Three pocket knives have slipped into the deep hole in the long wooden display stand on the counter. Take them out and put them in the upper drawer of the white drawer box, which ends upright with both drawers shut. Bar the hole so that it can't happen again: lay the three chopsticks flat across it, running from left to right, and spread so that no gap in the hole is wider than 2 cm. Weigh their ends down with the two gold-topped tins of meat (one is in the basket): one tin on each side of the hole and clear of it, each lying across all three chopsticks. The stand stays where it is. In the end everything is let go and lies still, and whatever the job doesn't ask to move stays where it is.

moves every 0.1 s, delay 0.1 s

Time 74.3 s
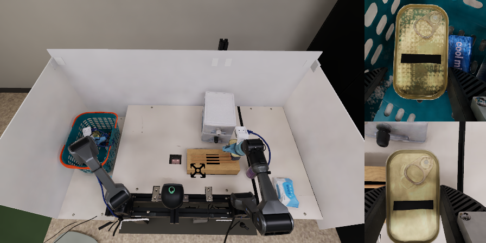C556 R575720351499592539600500502056 L362786397481587546592500539062

R491533498 L500499505501501500460
R496526504 L501499503500500500460
R498514506 L501499502500500500460
R498507505
R499504504
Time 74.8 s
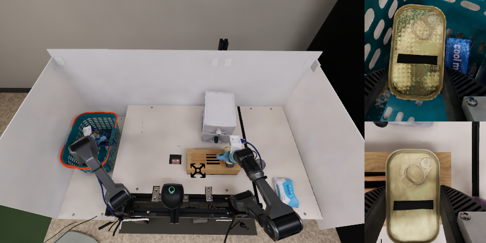C556 R571730348501592540600500500056 L362786399481587546592500538056

R499504503
R499504503 L502489496
R499504503 L504478491
R500503503 L506467486
R500502502 L505458484
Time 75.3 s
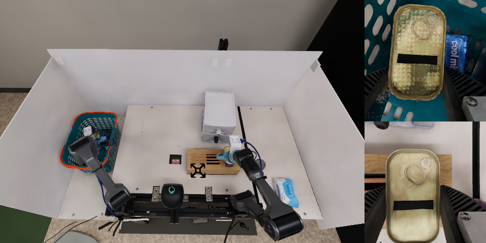C556 R571731349501591541600499500056 L364784397482587545593500537056

R500502500 L503458487
R500502500 L500463487
L499476490
R500502499 L498485493
L497491496
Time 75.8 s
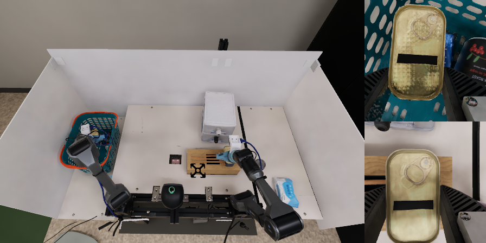C556 R571731349501591542600499501056 L367772393483587546593500536056

L496492497
L495492498
L495491498
L496493498
L497495499
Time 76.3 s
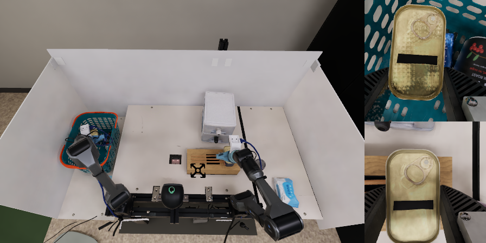C556 R571731349501591542600499501056 L366771393482587546593500537056

L498498500
hold
hold
R500501499499500500517
R500501499499500500517
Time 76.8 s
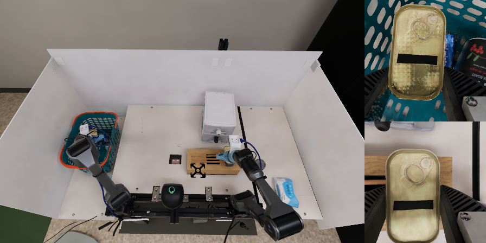C556 R571731349501591542600499501056 L366771392482587546593500537056

R500487500500500501514 L501485497499501501490
R500473500501501501500 L504471494498501503490
R504456503503501501500 L507456491496502504490
R509446504504502501500 L509448489495502504490
R528446510506505499519 L512446488494502504490
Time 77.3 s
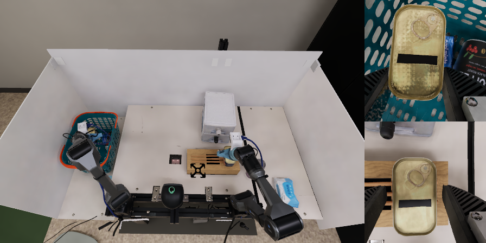C556 R572723351501590543600499500071 L366761390479587544593504537056

R544450515507508497519 L511444489494502504490
R555455520508510495510 L513442489495503505490
R558457522507510494500 L516442488495503505490
R552462521507508495500 L529448485496505503490
R547467519505507496500 L541454483496505502490
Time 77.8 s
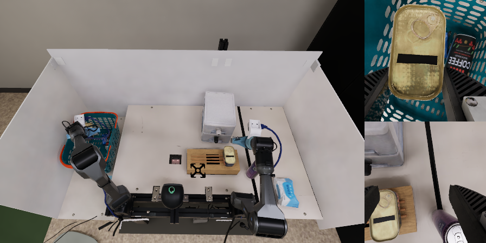C556 R591703359512584552599495486089 L371738384475589538594512532056

R535475514504505498500 L556469481498507500490
R526478511504504498500 L567482479499507498490
R514486506503502499500 L573492477499508496490
R506492503 L574496477499508494490
R501495501 L573495477500508494490
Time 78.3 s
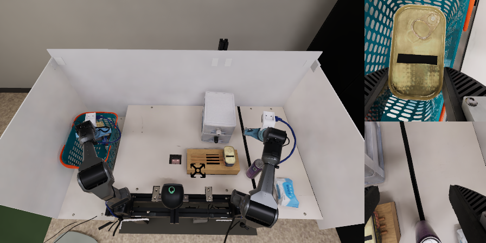C556 R603696364518582554597492479089 L396725376480590540597512523056

R500495501 L572494478500508493490
R500495501 L573494478500508493490
R500495501 L573495478499508493490
R500496501 L573496478499507494490
R500498500 L572498479499506494490
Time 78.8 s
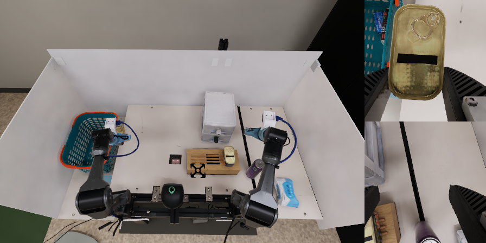C556 R604695364518582555597492479089 L427722367494590542599502510056

L572499480499505495490
L572500481499505495490
L572501481500504496490
L571501481501504497490
L571500482501503497490
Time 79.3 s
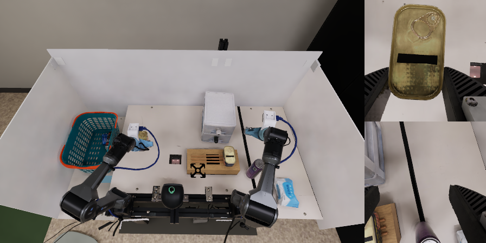C556 R604695364518582555597492479089 L458721358505591542600494500056

L571501484501503498490
L573500486503503498490
L574499486504504498490
L574499486504504499490
L574499486505504499490
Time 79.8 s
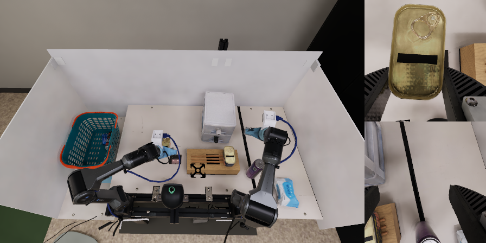C556 R604695364518582555597492479089 L488720350512589544599490494056

L574499486506503500490
L573499486507503500490
L569502487506503502490
L564506488505503503490
L545518493503501507490
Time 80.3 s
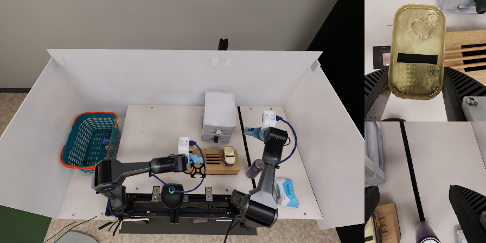C556 R604695364518582555597492479089 L519720343517586548598487488056

L529528498500499510490
L512529502500498510490
L504525503500499507490
L500515502501499504490
L499509502501499503490
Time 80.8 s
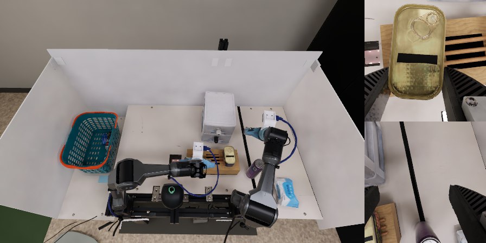C556 R604695364518582555597492479089 L530729341511587548599494487056

L499506502501500503490
L499506502501500503490
L499506502501500503490
L499506502501500503490
L499504502
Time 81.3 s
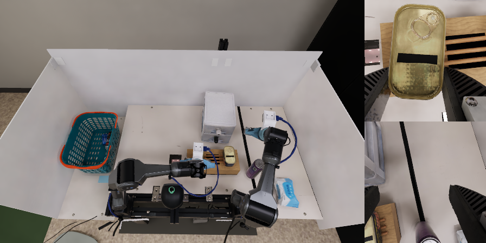C556 R604695364518582555597492479089 L530730341510587548599495488056

L499502502
L499502501
hold
hold
hold
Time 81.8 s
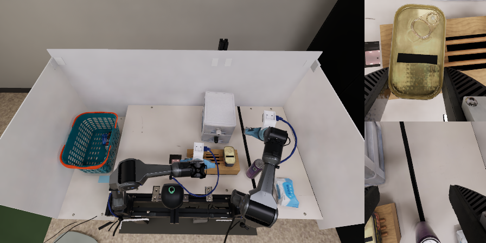C556 R604695364518582555597492479089 L530730342509587549599496488056

hold
L500501499500500500517
L500501499500500500517
L499486498500500496515
L499472496500500491500
L485458499499501488519
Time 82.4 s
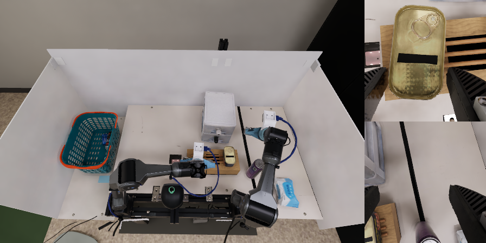C556 R604695364518582555597492479089 L530729342510587549599495488072

L470450502498501486518
L448459508497502490511
L434469513497503493500
L427476515497504496500
L426477515498505497500
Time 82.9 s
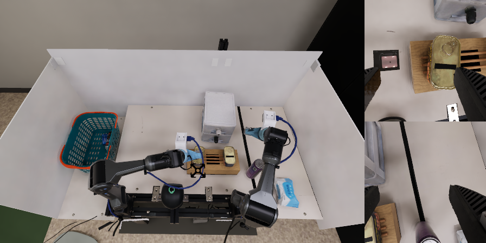C556 R604695364518582555597492479089 L513712346522585548597481488090

L427476515501505497500
L427476514503505498500
L433478512504504499500
L438481510505503500500
L453487506504503500500
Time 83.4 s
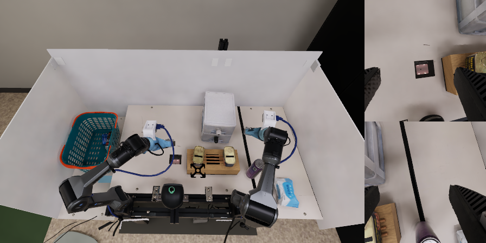C556 R604695364518582555597492479089 L482701354526583549597478486090

L465491503503503501500
L483495499502503500500
L494498497
L500500496
L502501496
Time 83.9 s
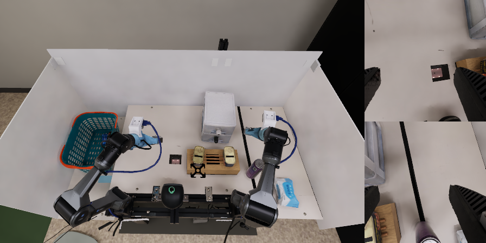C556 R604695364518582555597492479089 L470698357525582552597481483090

L502500496
L502500497
L502500498
hold
hold
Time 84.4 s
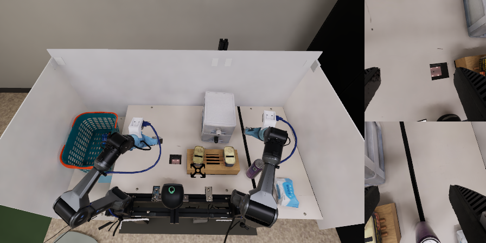C556 R604695364518582555597492479089 L470698356526582551596480483090

hold
hold
hold
hold
hold
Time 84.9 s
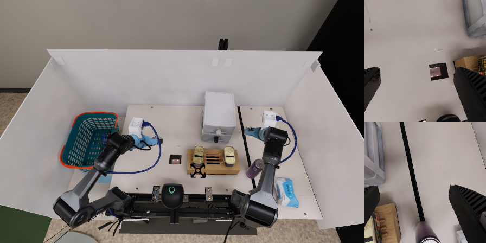C556 R604695364518582555597492479089 L471698356527581552596479482090

hold
hold
hold
hold
hold
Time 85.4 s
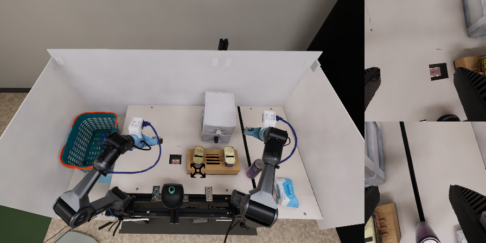C556 R604695364518582555597492479089 L471698356527581552596479482090

hold
hold
hold
hold
hold
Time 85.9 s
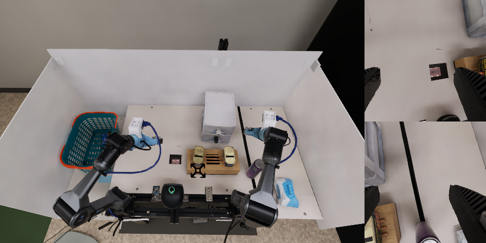C556 R604695364518582555598492479089 L471698356527581552596479482090

done
